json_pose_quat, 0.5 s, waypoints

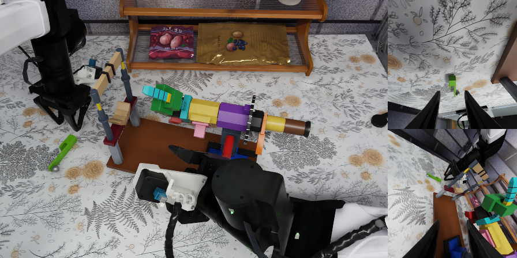R 219 32 152, 69 65 -32, 66 -37 65, 50. L 381 261 58, -23 7 -97, -44 -90 4, 46. Camera -30 4 590, 59 -2 -81, -2 -100 1
{"right": {"position": [0.219, 0.032, 0.152], "rotation": [0.003, 0.591, 0.559, 0.582], "gripper": 0.050}, "left": {"position": [0.381, 0.261, 0.058], "rotation": [0.009, -0.967, 0.224, 0.120], "gripper": 0.046}}

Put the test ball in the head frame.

{"right": {"rotation": [0.003, 0.591, 0.560, 0.581], "gripper": 0.049}, "left": {"position": [0.376, 0.262, 0.060], "rotation": [0.010, -0.967, 0.224, 0.122]}}
